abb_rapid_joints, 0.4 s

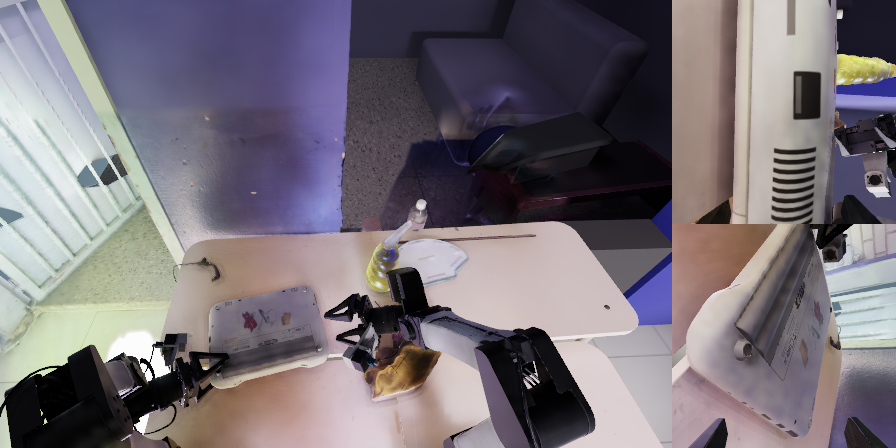R joints 16 88 38 0 -55 -117, 272 -36 73, 13 89 -43, 35 37 86, 70. L joints 35 89 24 -37 71 15, 214 218 20, 50 -81 -31, 12 -29 95, 63. Camera -92 -4 800, 68 -5 -73, -5 -100 2
T_ROB_R: MoveAbsJ [16.2,87.6,38.0,0.1,-55.0,-117.0], vmax, fine, tool0;
T_ROB_R: g_MoveTo 69.6;
T_ROB_L: MoveAbsJ [35.4,89.3,24.3,-36.7,71.5,15.1], vmax, fine, tool0;
T_ROB_L: g_MoveTo 63.2;

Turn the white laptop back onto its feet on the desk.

T_ROB_R: g_MoveTo 69.8;
T_ROB_L: MoveAbsJ [35.2,88.0,22.9,-34.7,72.6,12.5], vmax, fine, tool0;
T_ROB_L: g_MoveTo 59.8;
